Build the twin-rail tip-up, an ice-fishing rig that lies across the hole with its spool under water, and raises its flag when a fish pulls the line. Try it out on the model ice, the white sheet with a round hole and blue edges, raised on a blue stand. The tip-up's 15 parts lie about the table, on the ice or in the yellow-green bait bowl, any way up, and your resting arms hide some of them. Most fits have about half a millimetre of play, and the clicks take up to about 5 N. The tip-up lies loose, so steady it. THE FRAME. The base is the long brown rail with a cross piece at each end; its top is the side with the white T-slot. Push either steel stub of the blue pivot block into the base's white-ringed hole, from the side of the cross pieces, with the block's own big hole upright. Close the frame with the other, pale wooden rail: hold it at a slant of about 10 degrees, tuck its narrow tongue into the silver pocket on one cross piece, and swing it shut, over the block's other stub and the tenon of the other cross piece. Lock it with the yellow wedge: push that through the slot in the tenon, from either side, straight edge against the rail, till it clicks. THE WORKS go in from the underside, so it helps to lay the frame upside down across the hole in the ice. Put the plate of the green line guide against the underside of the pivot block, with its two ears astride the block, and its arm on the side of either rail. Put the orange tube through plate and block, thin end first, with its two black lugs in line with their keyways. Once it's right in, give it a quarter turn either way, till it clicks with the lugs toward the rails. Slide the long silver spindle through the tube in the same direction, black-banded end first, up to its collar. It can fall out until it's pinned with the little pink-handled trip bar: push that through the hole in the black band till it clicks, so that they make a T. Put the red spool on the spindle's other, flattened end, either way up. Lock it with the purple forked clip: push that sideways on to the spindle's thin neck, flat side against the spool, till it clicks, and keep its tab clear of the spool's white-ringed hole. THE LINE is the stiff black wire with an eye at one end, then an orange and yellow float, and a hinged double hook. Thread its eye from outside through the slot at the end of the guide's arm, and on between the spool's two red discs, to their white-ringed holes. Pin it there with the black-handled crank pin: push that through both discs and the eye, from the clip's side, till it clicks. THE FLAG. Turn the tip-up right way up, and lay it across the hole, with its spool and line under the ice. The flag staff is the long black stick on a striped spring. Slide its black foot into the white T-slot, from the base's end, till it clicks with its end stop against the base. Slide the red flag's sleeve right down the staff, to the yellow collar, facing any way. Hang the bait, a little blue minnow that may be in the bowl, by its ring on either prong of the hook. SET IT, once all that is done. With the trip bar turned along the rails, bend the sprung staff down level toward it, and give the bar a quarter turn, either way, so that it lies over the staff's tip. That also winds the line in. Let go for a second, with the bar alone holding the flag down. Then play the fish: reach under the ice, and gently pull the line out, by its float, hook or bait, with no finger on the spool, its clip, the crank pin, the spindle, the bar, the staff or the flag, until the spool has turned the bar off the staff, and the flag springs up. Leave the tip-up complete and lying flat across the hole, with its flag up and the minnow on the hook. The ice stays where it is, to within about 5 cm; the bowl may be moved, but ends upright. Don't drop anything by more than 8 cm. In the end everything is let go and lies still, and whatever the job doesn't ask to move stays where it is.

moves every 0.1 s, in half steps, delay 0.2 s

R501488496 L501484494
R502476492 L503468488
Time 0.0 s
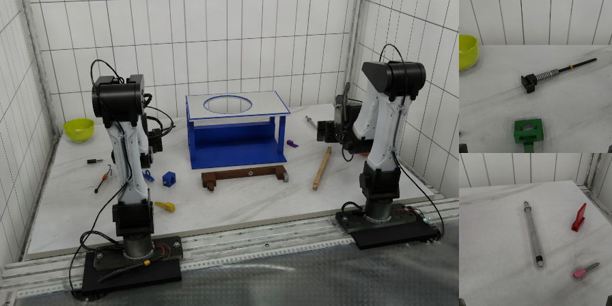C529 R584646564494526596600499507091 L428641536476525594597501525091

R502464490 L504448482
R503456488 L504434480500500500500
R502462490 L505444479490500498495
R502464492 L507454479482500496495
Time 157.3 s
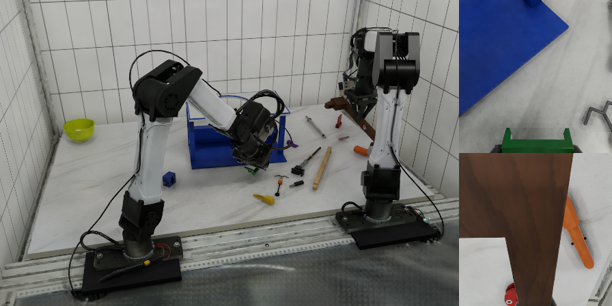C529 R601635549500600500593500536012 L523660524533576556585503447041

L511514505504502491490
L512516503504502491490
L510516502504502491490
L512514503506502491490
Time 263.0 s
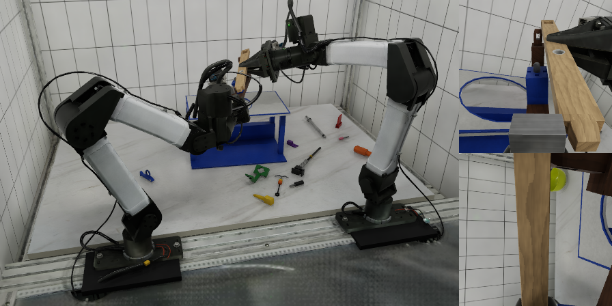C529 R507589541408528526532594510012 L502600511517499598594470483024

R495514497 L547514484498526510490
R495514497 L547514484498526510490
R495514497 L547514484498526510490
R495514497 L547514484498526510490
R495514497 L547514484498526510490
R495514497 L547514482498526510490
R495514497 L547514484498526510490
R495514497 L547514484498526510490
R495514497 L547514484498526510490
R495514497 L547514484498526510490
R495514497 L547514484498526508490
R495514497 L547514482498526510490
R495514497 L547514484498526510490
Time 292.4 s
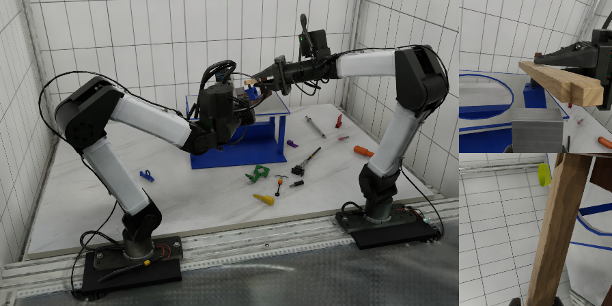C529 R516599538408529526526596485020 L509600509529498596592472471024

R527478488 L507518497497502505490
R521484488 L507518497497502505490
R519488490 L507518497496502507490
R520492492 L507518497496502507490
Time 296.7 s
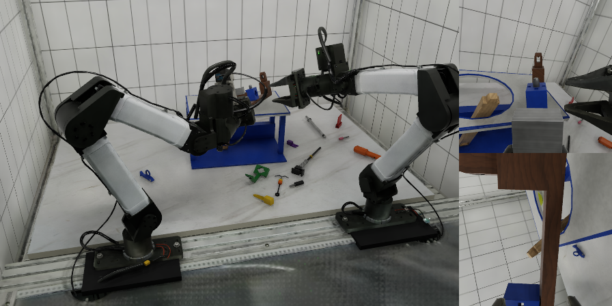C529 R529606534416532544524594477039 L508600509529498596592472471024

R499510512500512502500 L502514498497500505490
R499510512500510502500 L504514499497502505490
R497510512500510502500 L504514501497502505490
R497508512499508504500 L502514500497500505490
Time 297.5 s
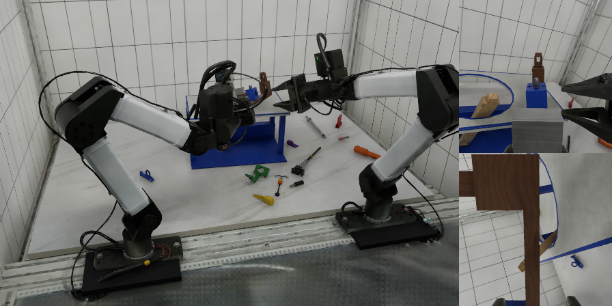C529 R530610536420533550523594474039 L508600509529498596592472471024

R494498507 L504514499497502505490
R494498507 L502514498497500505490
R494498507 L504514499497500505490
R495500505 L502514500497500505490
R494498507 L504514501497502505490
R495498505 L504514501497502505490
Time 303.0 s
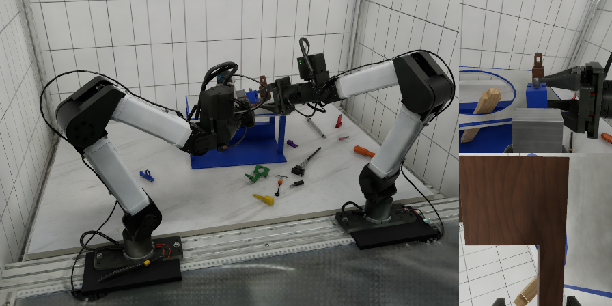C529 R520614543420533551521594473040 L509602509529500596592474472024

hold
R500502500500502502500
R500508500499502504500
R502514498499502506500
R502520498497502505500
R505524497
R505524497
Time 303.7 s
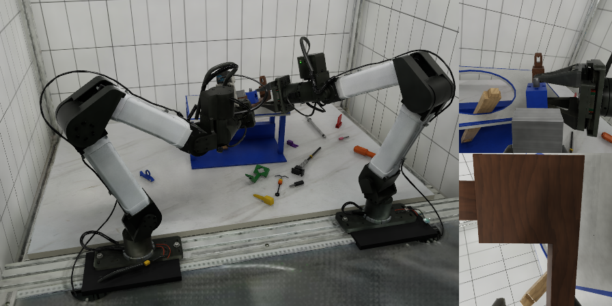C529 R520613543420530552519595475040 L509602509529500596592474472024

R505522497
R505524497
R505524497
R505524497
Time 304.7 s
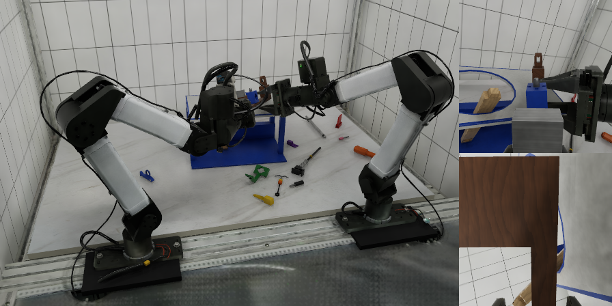C529 R520615542420530551518594473040 L509602509529500596592474472024

hold
R502502500500500500460
R502502500500500500460
R502502500500500500483
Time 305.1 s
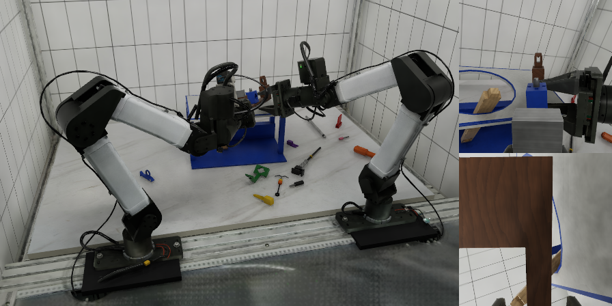C529 R520615542420530551518594473017 L509602509529500596592474472024

R502498500500500500489
R502500500500500500489
R500498500500500500489
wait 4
L500500500500500500521
L500500500500500500521
L500500500500500500518
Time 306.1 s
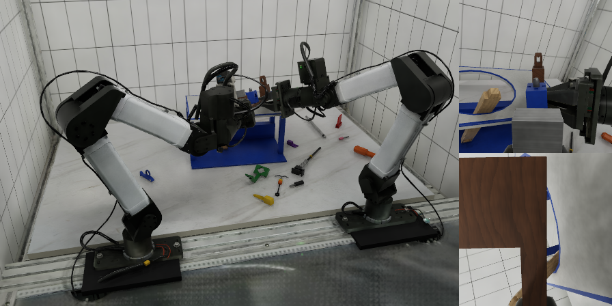C529 R520616542420531551518594472012 L509602509529500596592474472025

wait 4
R500496500
L500502500493502503500
L500504500485504505500
L500504500480506508500
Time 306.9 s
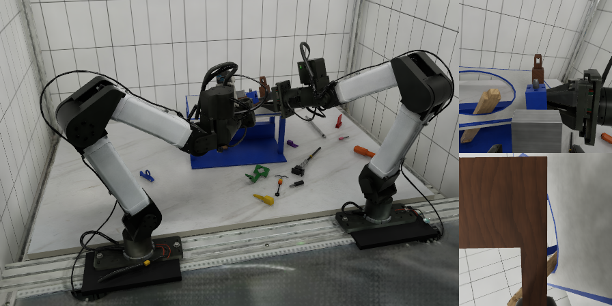C529 R520616542420531551519594472012 L509602509529500596592474472043

L502494498478508507500
L500498500476508507500
L498506502473508510500
L496510499479506510500
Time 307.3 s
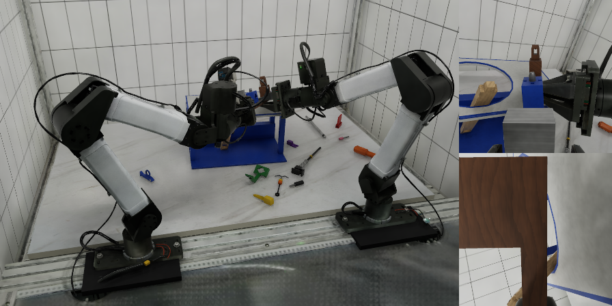C529 R520616542420531551519594472012 L510602509533510594592473471043

L496508499486504507500
L495506497491502504500
L494498501
L493490503
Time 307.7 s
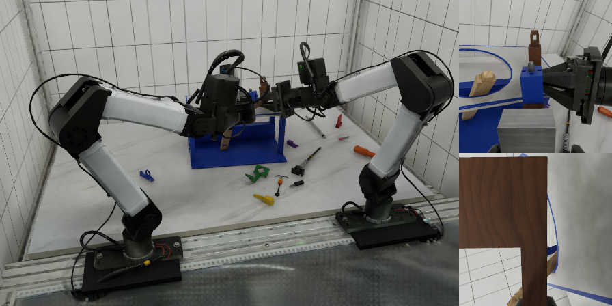C529 R520616542420531551519594472012 L510604508535518592592475470043

L493484503
L493482503
L493480503
L495480503
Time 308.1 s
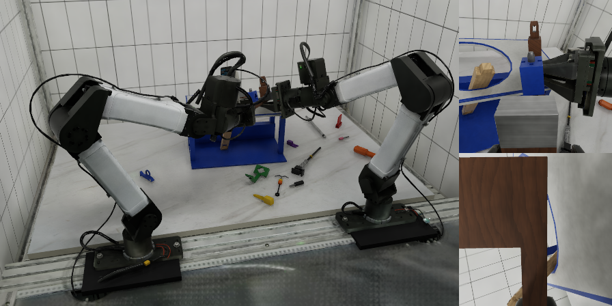C529 R520616542420531551519594472012 L510606508535521591592476470043

L495480503
L495480503
L495480503
L495480503
L493480505
L495478505
L495482503
L496486501
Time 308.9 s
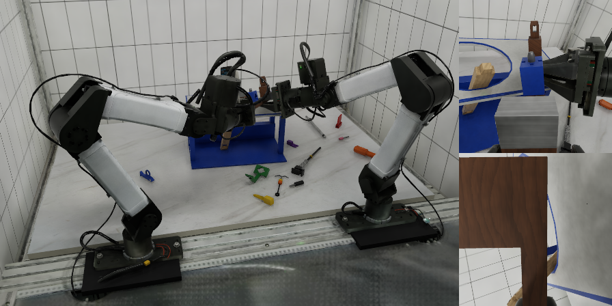C529 R520616542420531551519594472012 L510605508535521591592475470043

L496488501
L496488501
L496488501
L496488501
L496490501
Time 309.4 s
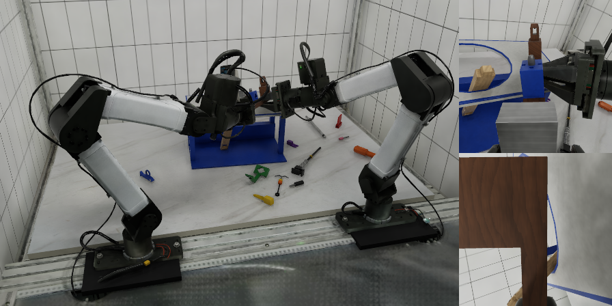C529 R520616542420531551519594472012 L510604508535521591592475470043

L496496501
hold
hold
hold
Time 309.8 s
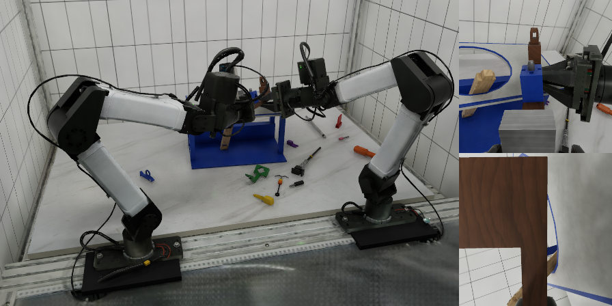C529 R520616542420531551519594472012 L510603508535520591592474470043

L493502505500502498500
L488502506499502496500
L491504504
L498508500
L502514498
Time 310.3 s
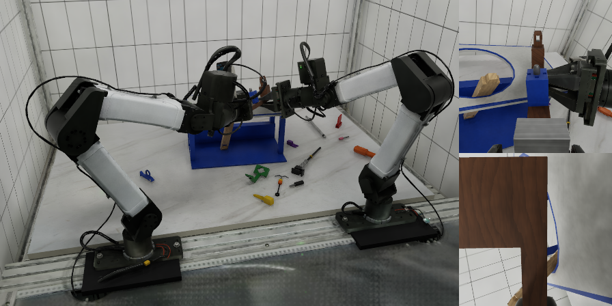C529 R520616542420531551519594472012 L508602509535519592592472471043

L502516498
L500516498
L500516498
L500516498
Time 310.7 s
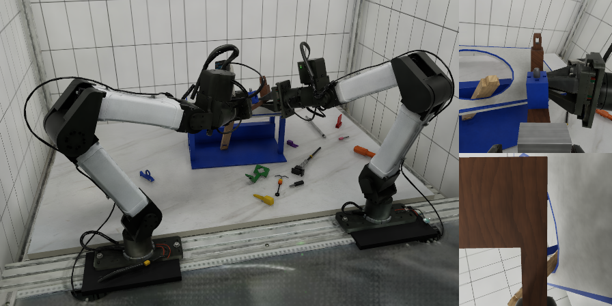C529 R520616542420531551519594472012 L508602509536519591591472470043

L500516498
L500516498
L500516498
L500512498
L502506500
hold
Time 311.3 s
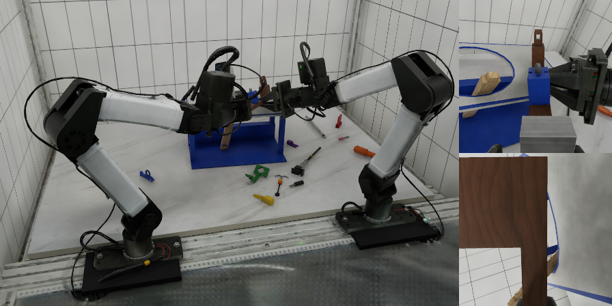C529 R520616542420531551519594472012 L508604509536520591591473470043

hold
L502498500500502498460
L502500500500502498460
L498500502500498500477
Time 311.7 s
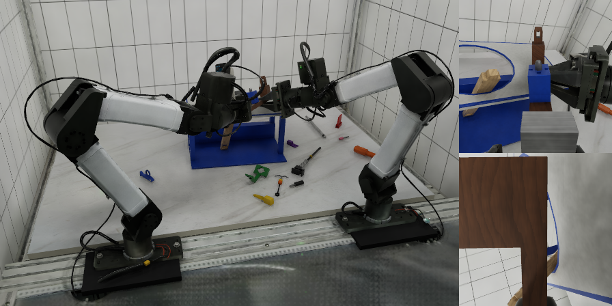C529 R520616542420531551519594472012 L508603509537520591591472469023

L498500502500498500477
L498500502500498500477
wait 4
R500500502500500500525
R500498502500500500525
R500500500500500500520
R500508498 L500496502
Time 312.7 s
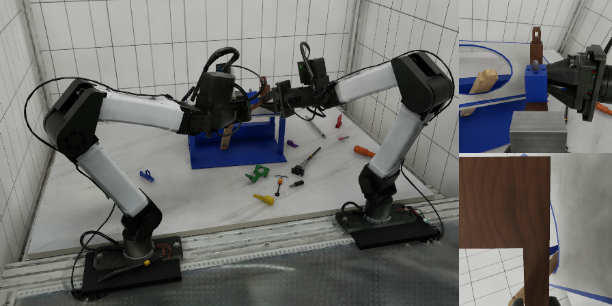C529 R520615542420531552518594472026 L508604509537521591591472469024

R500512498 L500494502
R500514498 L500494502
R500514498 L500494502
R502514498 L500494502
R514510491 L500494502
R524506485 L500494502
R530504476 L500496502
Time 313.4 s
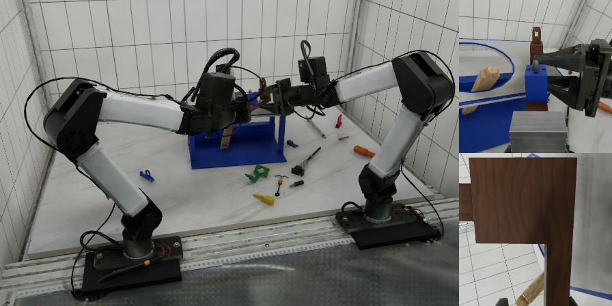C529 R520614543420529552517595473036 L508604509537521591591472470024

R523516479495498495500
R521528480493496494500 L498508500
R517534481492496492500 L498512500
R519536480492496492500 L498512500497500505490
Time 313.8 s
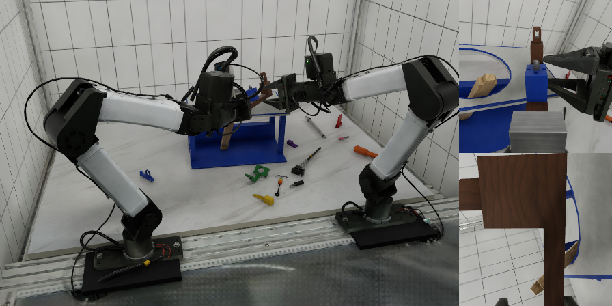C529 R524609541420526554515596475036 L508602509537518591590470469024

R519534480492496492500 L498510500
R519536480492496492500 L498510500
R519548480488496489500
R514560483487496487500
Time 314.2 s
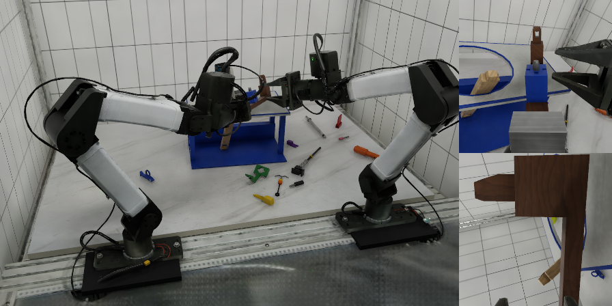C529 R526605539419523554512597478036 L508604509536520591591472470024

R509564486485496486500
R507564489485496486500 L502496498
R505562489487496487500 L502496498
R505560489487496487500 L502496500
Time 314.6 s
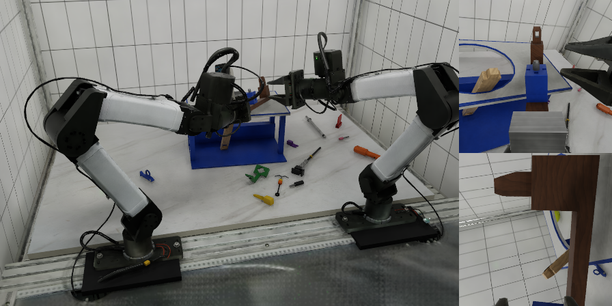C529 R527605538419523554512597478036 L508604509536520591591472470024

R505560489487496487500 L502496498
R504560491487496487500 L502496498
R504560491487498487500 L502496498
R504558491489498487500 L502496498
R504558491489498487500 L502496498
R506558491489498487500 L502496498
R506558491489498487500 L502496500
R504558491489498487500 L502496500
R504556491489498487500 L502496500
R504556491489498487500 L502496500
R506556493489498487500 L502496500
R506556493489498487500
R504556491489498487500 L502496500
R504556491489498487500 L502496500
R504556491489498487500 L502496498
R504556493489498487500
R504556493489498487500
R504550493490498488500
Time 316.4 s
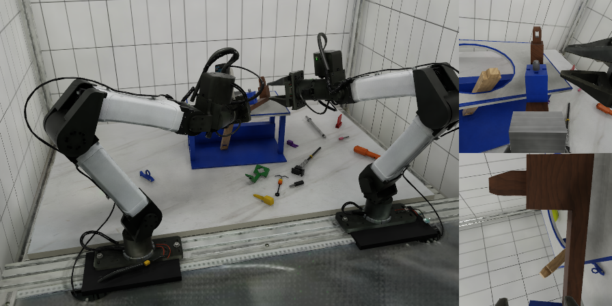C529 R528606538419524553513596477036 L508604509536520591591472470024

R503544495492498490500
R503542495492498490500
R503540495492498490500
R503538495492498490500
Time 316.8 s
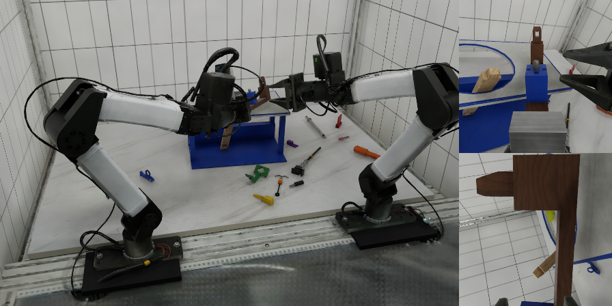C529 R528608538419525553514596476036 L508604509536520591591472470024

R503538495492498490500
R501536494492498490500
R501536496494498492500
R501534496494498492500
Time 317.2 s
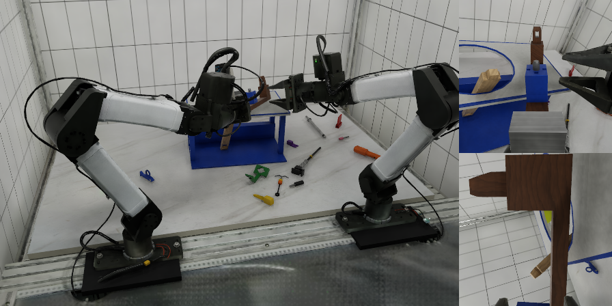C529 R528608538419526553515596475036 L508604509536520591591472470024

R503534497494498492500
R501534496494498492500
R515526487496496489500 L500480502
R528520477499494487500 L498458502
R523514479508488483500 L485442513500494500490
R508514481514482476500 L472434523500490500490
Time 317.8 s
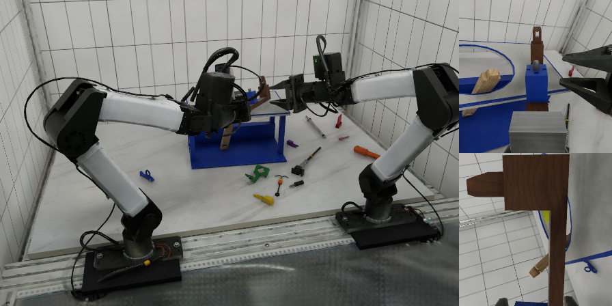C529 R530608537419527553516596476036 L508603509536520591591472470024

R490520490519476469500 L449446536500482502490
R482512496524472466500 L434462540497478503490
R482502500530472468500 L425474543495476505490
R482502500531472470500 L421476542495474505490
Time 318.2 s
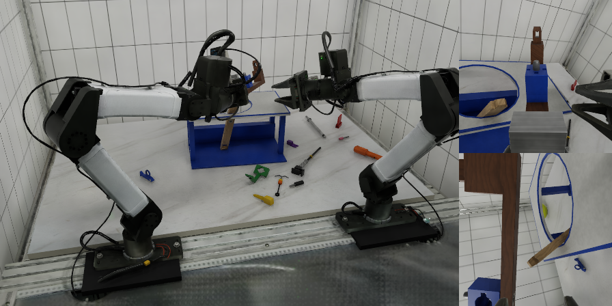C529 R530605535418528550525596488036 L502593515529518594593471477024

R486512497522476474500 L440480530497480503490
R486514499522476476500 L439490527498480502490
R488512499522476474500 L432502528496478501490
R488510499519478478500 L433504526496480501490
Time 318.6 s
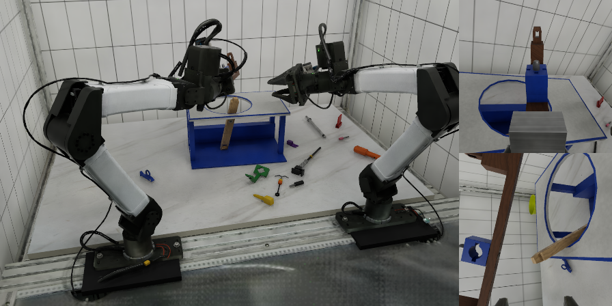C529 R528602536415529545535593506036 L492590521517518597595471489024

R486504499524476477500 L433510524498480502490
R484504498528472476500 L436516520498480502490
R484504500532470474505 L438522519498482502490
R484504500535468473505 L441524515498482500490
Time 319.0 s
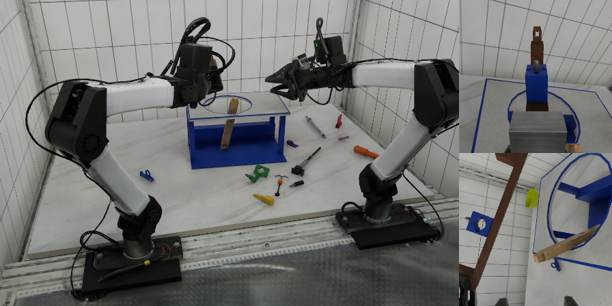C529 R526599536414530541542588523036 L481591526504519598596472502024

R482504498537468473500 L463516510498490500490
R482502498536466475500 L481506504
R482504498536466475500 L494502501
R484506498536466475500
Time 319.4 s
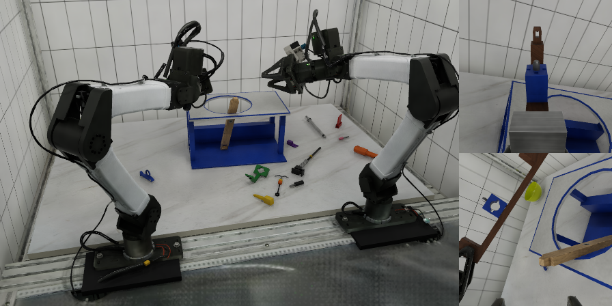C529 R524596537411531535545577546040 L473594528496520598596473509024

R484510496536466477500
R484514496537466480500
R484522496537466480500
R484526498537466482500
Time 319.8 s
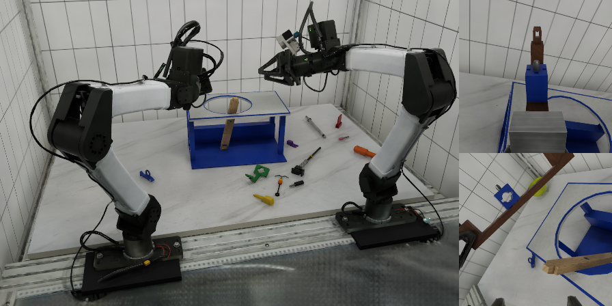C529 R521592537410531529542561567040 L473593528497520598596472509024

R484530500539464482500
R483534502538464484500
R484538500538464486505 L498496498
R484540500540464486505 L498496498
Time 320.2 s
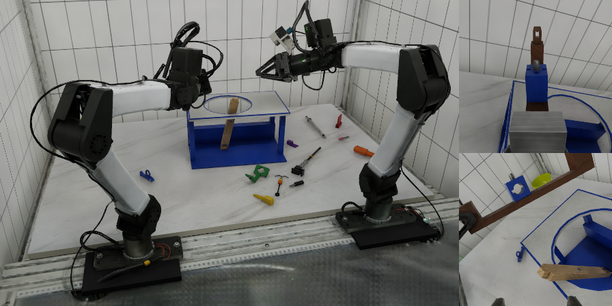C529 R519594538408532522535541584040 L473594528497521598596472509024

R484538500541464489500
R484534500541466491500
R483532502543466493500
R483530502544464496500
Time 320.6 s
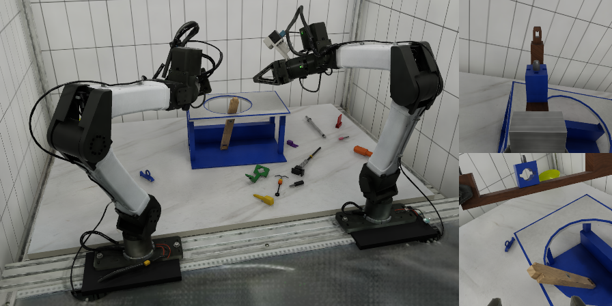C529 R517598538407534515523521595045 L473594528497520598596472509024

R485530505546464498500
R485530505546464498500
R485530503545464500500
R485528501545464500500
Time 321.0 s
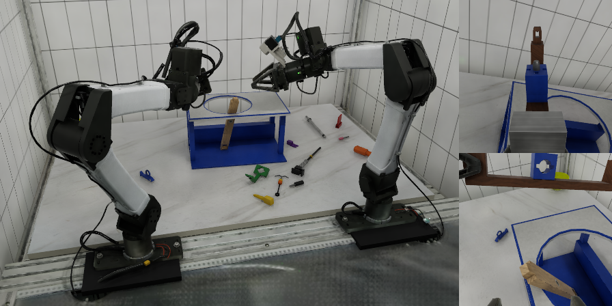C529 R515601539406533509509499600045 L473594528497520598596472509024

R488528499541466501500
R488528499538468502500
R490526498528474502500
R492526498526476502500
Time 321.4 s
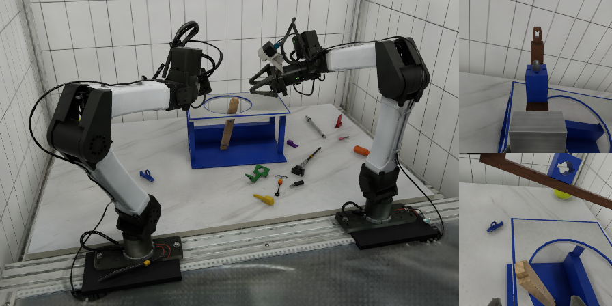C529 R514604540405532503495476597045 L473594528497520598596472509024

R494526501524478503500
R494526501522478503500
R494526501518480502500
R495524497510484500500
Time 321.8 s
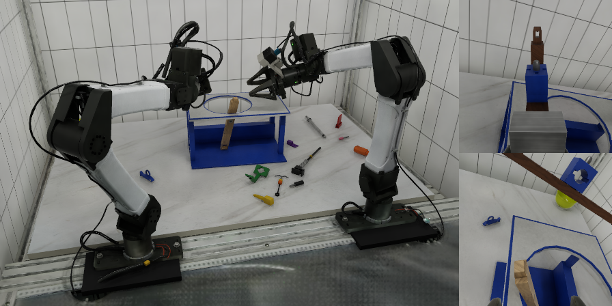C529 R513605540405530499487461591045 L473594528497520598596472509024

R497518497502488500500
R497518497498492500500
R498518498494494501500
R498520498492494498500
